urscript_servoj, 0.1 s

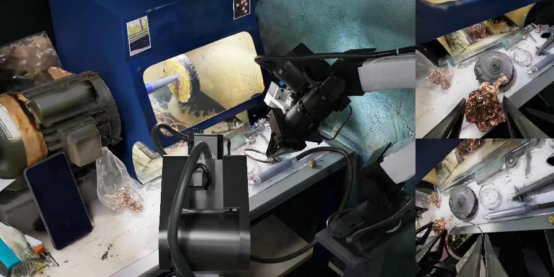R joints 16 53 31 -40 -6 39, 214 -128 96, 43 25 -87, -26 -89 -38, 4. L joints -39 62 15 6 -7 -5, 239 47 67, 67 -38 -64, -50 -86 -2, 60. Camera -409 531 807, 62 -50 -60, -62 -78 0
servoj([0.2858, 0.9208, 0.5477, -0.6925, -0.1114, 0.6752]) # right
rq_move(245) # right
servoj([-0.6732, 1.0822, 0.2551, 0.1133, -0.1189, -0.0811]) # left
rq_move(90) # left

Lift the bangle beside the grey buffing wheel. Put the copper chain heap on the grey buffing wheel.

servoj([0.0374, 0.9169, 0.6222, -0.7692, -0.4862, 0.5241]) # right
rq_move(255) # right
servoj([-0.8064, 1.2651, 0.3522, 0.2407, -0.3299, -0.2471]) # left
rq_move(203) # left
